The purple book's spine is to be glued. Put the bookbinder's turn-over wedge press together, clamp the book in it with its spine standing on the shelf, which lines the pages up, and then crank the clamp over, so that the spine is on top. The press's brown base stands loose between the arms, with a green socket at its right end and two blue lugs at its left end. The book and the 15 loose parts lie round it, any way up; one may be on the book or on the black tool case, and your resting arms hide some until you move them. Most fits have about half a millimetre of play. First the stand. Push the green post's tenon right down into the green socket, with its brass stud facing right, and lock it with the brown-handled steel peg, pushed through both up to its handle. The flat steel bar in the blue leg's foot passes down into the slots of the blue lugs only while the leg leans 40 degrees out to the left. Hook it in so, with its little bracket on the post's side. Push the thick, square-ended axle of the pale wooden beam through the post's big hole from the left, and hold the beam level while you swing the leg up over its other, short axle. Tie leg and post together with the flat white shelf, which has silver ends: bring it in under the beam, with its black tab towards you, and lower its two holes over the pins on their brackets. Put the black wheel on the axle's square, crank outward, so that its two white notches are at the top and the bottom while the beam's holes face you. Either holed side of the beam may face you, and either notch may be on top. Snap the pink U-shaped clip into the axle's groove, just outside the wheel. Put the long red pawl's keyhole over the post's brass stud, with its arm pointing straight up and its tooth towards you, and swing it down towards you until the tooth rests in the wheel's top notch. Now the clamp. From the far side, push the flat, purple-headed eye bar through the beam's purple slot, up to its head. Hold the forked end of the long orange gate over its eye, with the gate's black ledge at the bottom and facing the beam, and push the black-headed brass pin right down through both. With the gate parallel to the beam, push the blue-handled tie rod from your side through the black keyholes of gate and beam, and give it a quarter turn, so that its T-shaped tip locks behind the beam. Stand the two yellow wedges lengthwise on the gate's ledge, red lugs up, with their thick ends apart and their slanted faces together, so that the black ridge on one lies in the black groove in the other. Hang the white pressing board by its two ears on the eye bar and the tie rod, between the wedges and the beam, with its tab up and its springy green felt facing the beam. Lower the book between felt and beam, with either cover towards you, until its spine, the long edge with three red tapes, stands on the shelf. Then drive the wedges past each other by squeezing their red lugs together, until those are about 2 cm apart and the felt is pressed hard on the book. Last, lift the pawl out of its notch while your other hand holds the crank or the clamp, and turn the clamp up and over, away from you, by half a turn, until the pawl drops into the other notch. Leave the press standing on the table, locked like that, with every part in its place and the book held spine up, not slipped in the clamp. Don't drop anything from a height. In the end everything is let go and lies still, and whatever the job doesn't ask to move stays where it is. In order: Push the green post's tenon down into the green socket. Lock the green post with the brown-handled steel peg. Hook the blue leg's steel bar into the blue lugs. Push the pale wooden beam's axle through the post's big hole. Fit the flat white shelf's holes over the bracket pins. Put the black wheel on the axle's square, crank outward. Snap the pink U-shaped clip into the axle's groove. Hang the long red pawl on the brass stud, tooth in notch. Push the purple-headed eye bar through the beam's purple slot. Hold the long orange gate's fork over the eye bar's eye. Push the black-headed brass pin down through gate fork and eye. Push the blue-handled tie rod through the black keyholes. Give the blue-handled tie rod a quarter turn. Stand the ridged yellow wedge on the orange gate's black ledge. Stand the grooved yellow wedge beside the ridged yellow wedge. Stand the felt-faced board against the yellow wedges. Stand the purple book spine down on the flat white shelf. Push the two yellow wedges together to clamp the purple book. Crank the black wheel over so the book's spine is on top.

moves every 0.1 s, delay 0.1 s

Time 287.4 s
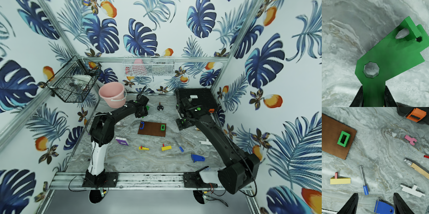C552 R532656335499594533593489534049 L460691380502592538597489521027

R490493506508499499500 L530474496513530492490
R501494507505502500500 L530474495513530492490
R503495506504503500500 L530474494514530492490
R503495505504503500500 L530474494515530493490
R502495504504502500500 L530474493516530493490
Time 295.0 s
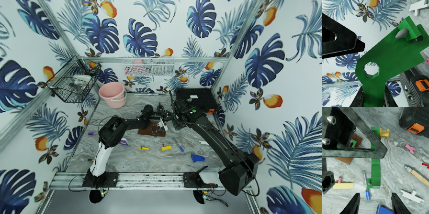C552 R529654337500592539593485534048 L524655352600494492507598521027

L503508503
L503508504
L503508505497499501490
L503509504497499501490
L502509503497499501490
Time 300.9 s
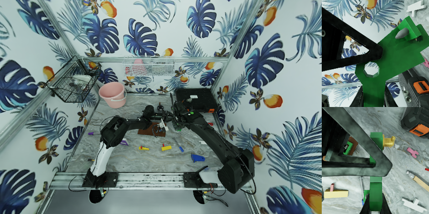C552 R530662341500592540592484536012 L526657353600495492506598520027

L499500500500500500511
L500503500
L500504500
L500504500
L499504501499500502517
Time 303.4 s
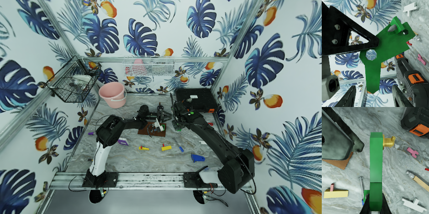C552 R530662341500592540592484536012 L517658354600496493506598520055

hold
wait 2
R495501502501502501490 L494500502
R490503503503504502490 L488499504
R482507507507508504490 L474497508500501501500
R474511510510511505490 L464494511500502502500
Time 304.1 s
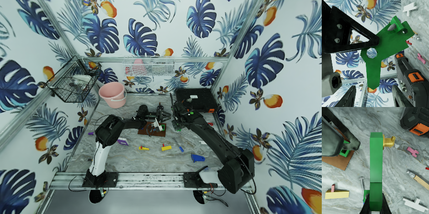C552 R529662341500591542593485532012 L513658355600496493505598520055

R477513510509511505490 L467493509500503502500
R477514513510513505490 L466494507500504502500
R477514516512514506490 L466497505499504503500
R477514515512514505490 L467501504497504504500
R476514515513514506490 L464500507497504504500
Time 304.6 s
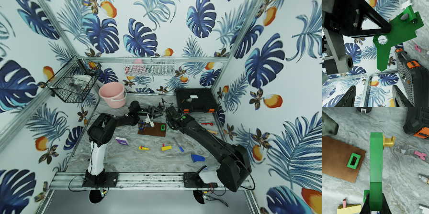C552 R519667343500586551597488519012 L498654361600497492504598522055

R476512517514515507490 L462499507497505503500
R478511516513515506490 L466500505497505503500
R476512516514515507490 L479501502497504503500
R476512516514516507490 L492501498497504502500
R479511514513514506490 L501501496498503501500
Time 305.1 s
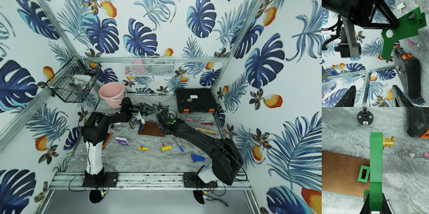C552 R510671347503579561600494503012 L485653364600499490503598521055

R483511512512513505490 L503501497498502501500
R488509511510511504490 L503501498
R491509509509509503490 L503501498
R494509507507507502490 L503500499
R497510505506505500490 L503499499
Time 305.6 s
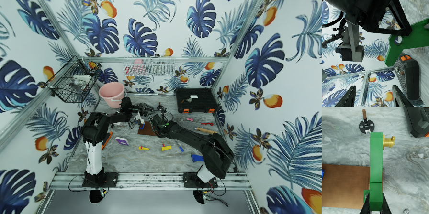C552 R504674349505573568600500492012 L485654364599500489502598519055

R499512504504504499490 L502498499
R500514502503503499490 L501498500
R500515501503502498490 L500497501
R500513501502501498490 L500497501
R500509501502501498490 L500498501
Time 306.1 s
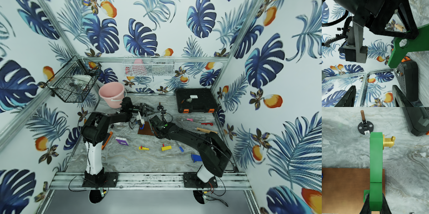C552 R504677350507572569599501490012 L486654364599500489502598518055

R499507501
R500506501
R500506501
R500506500
R501506500
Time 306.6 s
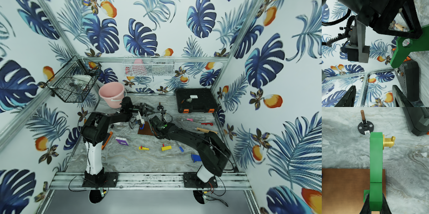C552 R503678350507571570599501489012 L486653364599500489502598519055

R501504500
hold
hold
hold
hold
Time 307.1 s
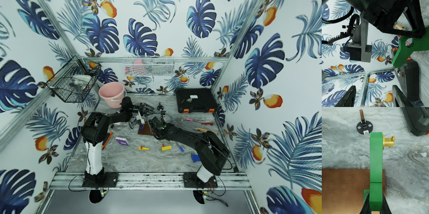C552 R504679350508571570599500489012 L486653364599500489502598519055

hold
R500502499
R500503499499499501490
R500504500
R500505500
R499503501
R499502501
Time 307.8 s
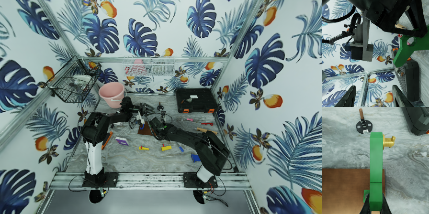C552 R504680350508570570599500489012 L486653364599500489502598519055

hold
hold
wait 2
R499502499
R499503499
R500503500
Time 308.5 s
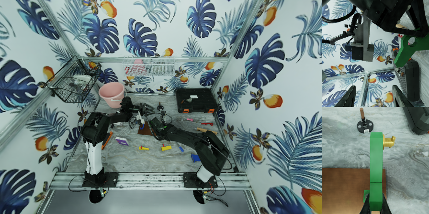C552 R503680350507571570599501489012 L486653364599500489502598519055

R500503500
R500504500
R500505499
R500506499
R499506500
R499505500
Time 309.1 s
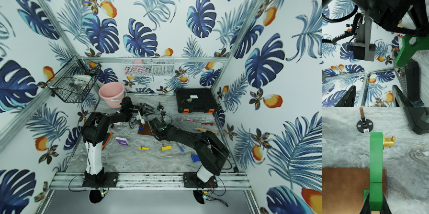C552 R504681350507571570599500489012 L486653364599500489502598519055

R499504499
R499502499
hold
hold
R499504500
R500507500
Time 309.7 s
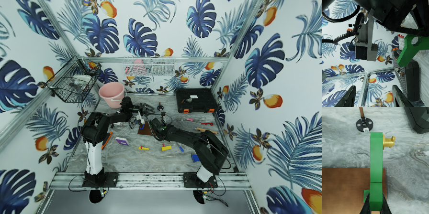C552 R504682350507571570599500489012 L486653364599500489502598519055

R500508500
R500508500
R500507500
R500507500
R500507500
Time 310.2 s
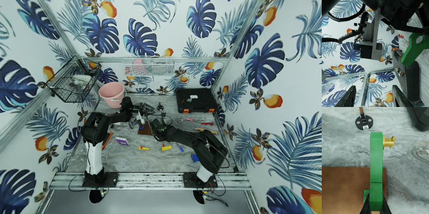C552 R504684350507571570599501489012 L486653364599500489502598519055

R500505500
R500503500
R499502500
R499502500
R500502500
R500502500
R500502500
R500502500
R499502500
R500502500
R500502500
R500502500
R500502500
R500502500500500500519
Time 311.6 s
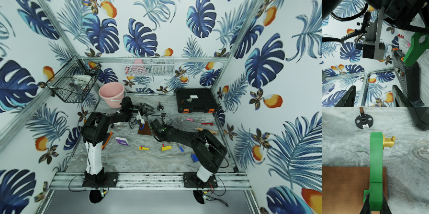C552 R504685350507571570599501490012 L486653364599500489502598519055

R500502500500500500519
R500502499500500500516
R502496499
R501493500
R501492500
